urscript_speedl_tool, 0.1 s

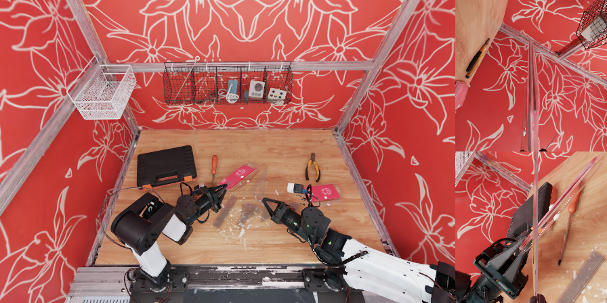R 132 696 345, -69 17 70, 51 81 30, 1. L -17 739 428, 74 0 67, -32 -88 36, 9. Camera 875, -1 77 64, 100 1 0

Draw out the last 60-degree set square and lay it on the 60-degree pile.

speedl(in_tool([-0.011, 0.024, -0.010, 0.00, -0.23, -1.72]), a=5) # right
rq_move(255) # right
speedl(in_tool([0.000, 0.000, 0.000, 0.00, 0.00, 0.00]), a=5) # left
rq_move(240) # left
